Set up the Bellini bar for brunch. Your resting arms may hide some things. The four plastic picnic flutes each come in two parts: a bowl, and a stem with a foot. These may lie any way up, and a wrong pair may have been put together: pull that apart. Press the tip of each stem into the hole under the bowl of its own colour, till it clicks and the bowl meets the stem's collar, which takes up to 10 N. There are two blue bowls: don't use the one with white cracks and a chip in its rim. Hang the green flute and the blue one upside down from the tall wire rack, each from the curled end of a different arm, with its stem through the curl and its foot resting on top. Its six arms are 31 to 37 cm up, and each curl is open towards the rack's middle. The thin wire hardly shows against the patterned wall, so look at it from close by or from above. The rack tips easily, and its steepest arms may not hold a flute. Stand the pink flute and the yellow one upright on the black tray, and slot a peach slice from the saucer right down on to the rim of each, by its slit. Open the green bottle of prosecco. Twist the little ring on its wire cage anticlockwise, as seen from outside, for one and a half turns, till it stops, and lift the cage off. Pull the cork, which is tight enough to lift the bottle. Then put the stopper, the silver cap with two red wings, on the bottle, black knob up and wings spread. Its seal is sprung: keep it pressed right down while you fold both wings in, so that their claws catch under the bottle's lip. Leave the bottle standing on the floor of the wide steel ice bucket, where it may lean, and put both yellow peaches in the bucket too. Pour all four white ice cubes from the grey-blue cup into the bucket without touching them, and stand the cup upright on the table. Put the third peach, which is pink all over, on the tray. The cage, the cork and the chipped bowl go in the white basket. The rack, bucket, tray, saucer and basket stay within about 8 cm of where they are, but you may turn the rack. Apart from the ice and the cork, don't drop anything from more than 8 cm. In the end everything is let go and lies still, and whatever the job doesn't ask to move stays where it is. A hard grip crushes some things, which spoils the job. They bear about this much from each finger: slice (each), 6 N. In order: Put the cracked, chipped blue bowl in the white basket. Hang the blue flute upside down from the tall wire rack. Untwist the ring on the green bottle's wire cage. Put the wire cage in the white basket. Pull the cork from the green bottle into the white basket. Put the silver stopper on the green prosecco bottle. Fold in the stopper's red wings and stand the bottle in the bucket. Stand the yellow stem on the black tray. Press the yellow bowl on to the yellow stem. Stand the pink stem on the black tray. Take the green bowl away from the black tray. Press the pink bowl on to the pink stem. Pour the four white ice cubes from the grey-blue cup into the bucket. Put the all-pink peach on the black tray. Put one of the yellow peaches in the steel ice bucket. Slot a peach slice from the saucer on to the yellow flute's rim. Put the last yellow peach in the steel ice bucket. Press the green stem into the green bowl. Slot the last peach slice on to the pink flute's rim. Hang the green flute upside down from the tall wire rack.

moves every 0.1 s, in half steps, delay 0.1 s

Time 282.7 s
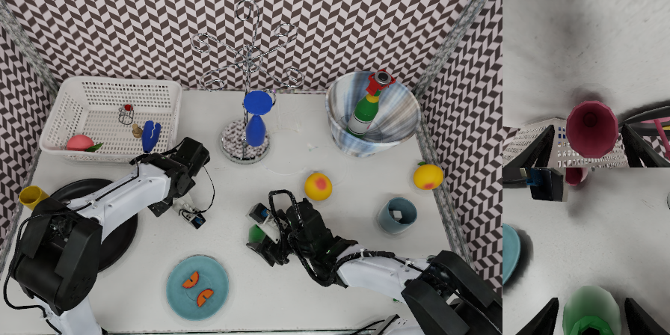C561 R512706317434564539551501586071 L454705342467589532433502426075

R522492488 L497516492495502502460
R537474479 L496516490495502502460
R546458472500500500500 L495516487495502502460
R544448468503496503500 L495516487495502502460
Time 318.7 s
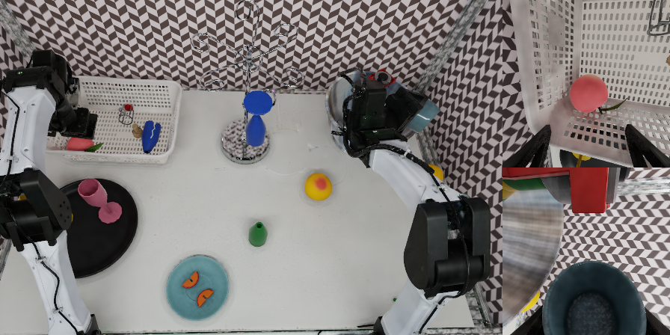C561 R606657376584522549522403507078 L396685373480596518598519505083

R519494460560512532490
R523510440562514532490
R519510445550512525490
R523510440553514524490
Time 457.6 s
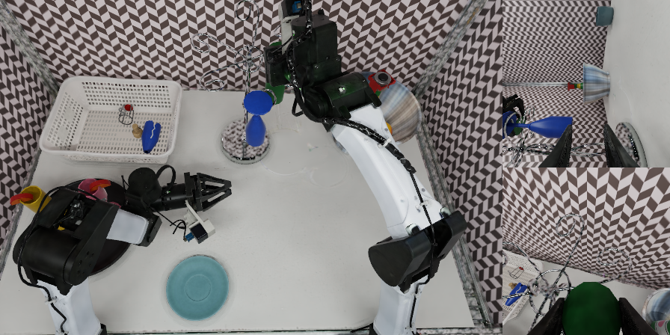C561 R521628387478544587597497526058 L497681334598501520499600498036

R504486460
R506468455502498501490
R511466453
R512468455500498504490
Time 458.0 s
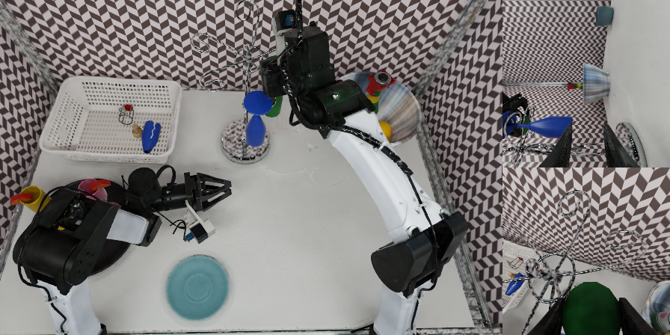C561 R521631384477547585596497527058 L497681334598501520499600498036

R519472458
R523468460501500507490
R527468461501500507490
R530464465504500510490
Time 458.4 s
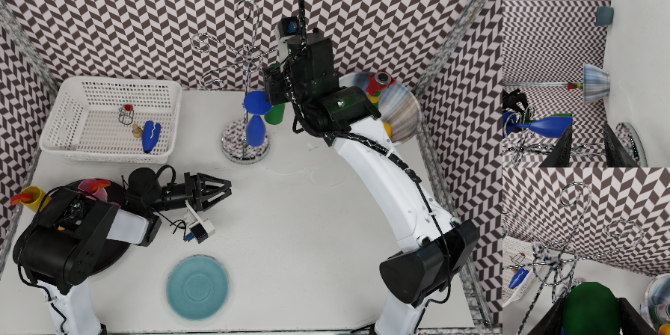C561 R523632379478549584596497527058 L497681334598501520499600498036

R530464469504500510490
R529466473506500511490
R523462481507500509490
R522466483507500509490
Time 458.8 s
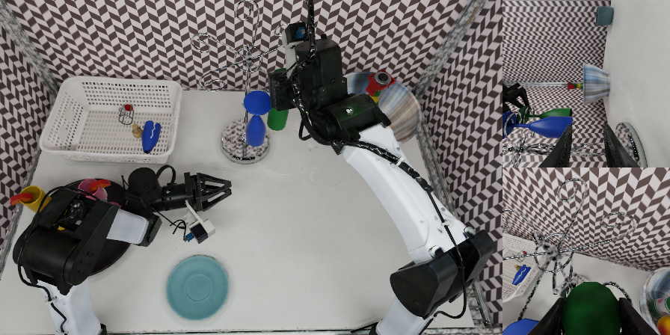C561 R525632376477549584597500526058 L497681334598501520499600498036

R521468485507498509490
R523472486505498509490
R523476486506500507490
R522484490504500506490
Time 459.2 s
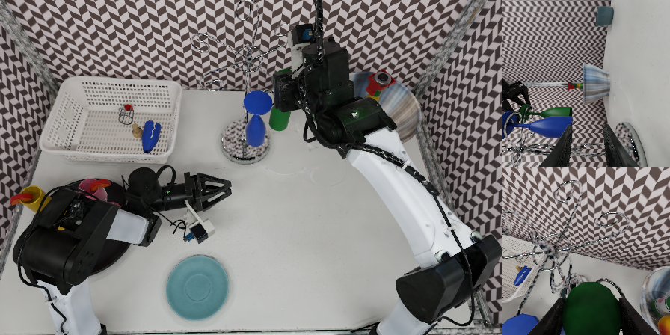C561 R527632376476548585597502526058 L497681334598501520499600498036

R516482487505500504490
R514482486
R514484488
R512484488
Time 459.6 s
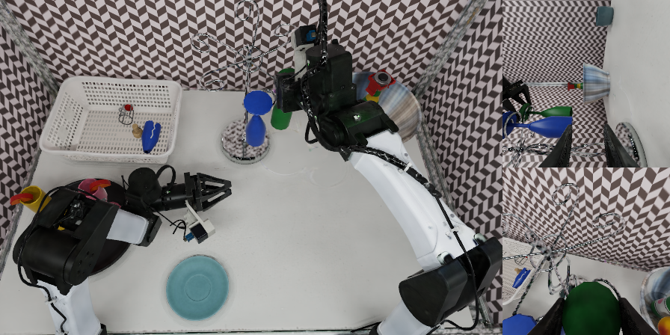C561 R527632376476546586597502526058 L497681334598501520499600498036

R512484486
R512484486
R512484486
R512484486
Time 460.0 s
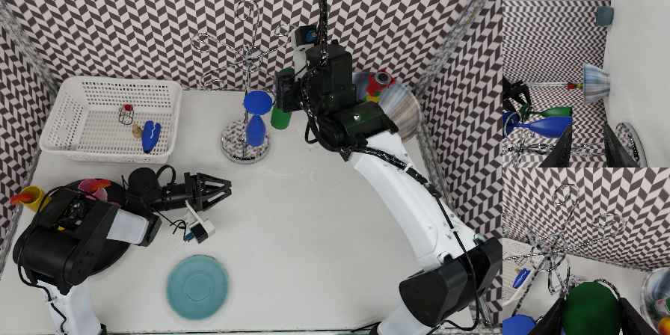C561 R527632376476546586597502526058 L497681334598501520499600498036

R512484486
R512484488
R506484490
R504490491
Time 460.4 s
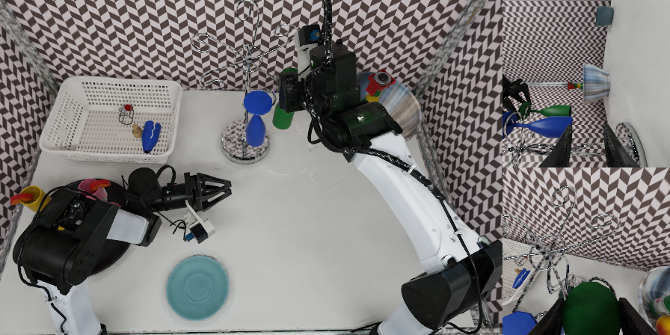C561 R529630376476545586597503525058 L497681334598501520499600498036

R503492493
R503492493
R503492493
R503492493
R503492493
R503492493
R503492493
R504492495
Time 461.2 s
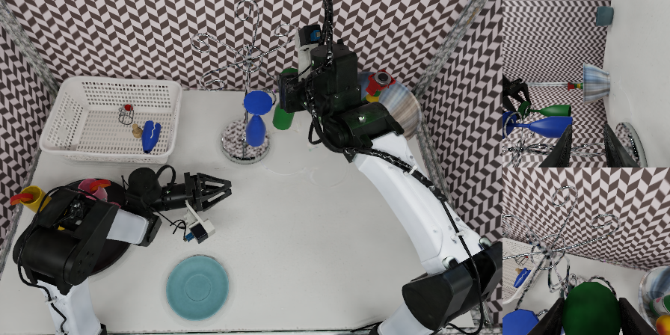C561 R529630375476546586597503526058 L497681334598501520499600498036

R503496499
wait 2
R502504501
R502510501
R502514501
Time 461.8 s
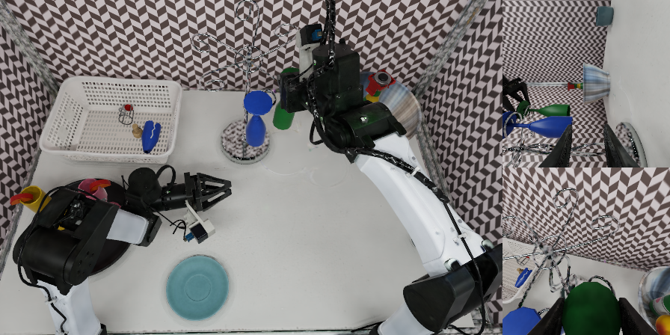C561 R529630375475545586597503526058 L497681334598501520499600498036

R502516501
R501514503
R499512502
R499510502
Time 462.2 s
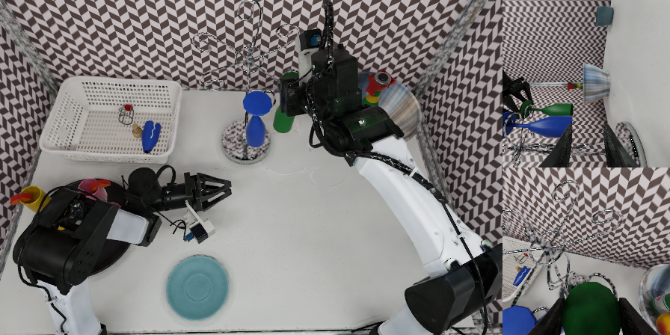C561 R529632374475545586597503526058 L497681334598501520499600498036

R499510502
R499510502
R499510502
R499510502
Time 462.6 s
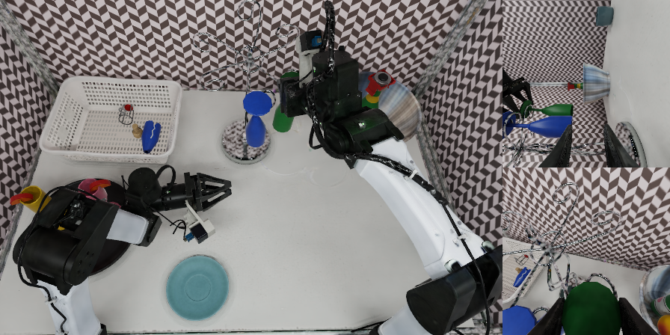C561 R529632374475544586597503526058 L497681334598501520499600498036

R499510502
R499510502
R499510502
R499510502
R499510502
R499510502
R499510502
R500508500
R500508500496500498514
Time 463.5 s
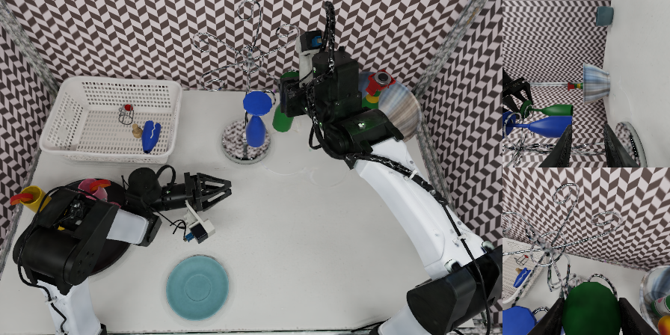C561 R529632375475544586597504526058 L497681334598501520499600498036

R500508500496500498510
R500508500496500498509
R499506502
R499506502
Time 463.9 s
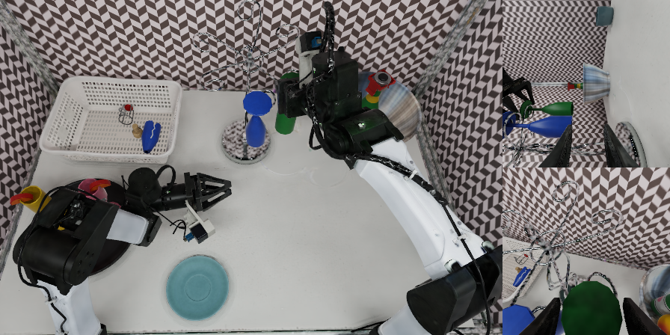C561 R529633374475545586597503526068 L497681334598501520499600498036

R498504504
R498502504
R501488498
R501472492
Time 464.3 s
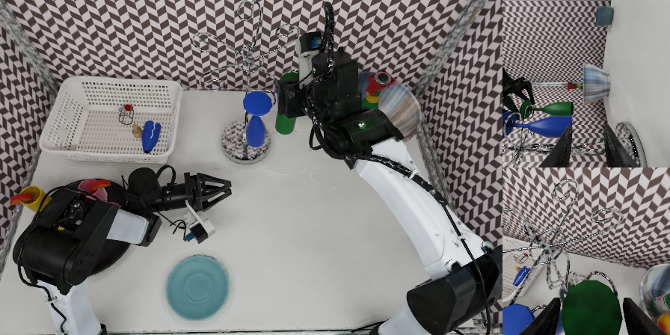C561 R529633374476546585597503526068 L497681334598501520499600498036

R504456484
R504438480
R509442463
R515452443
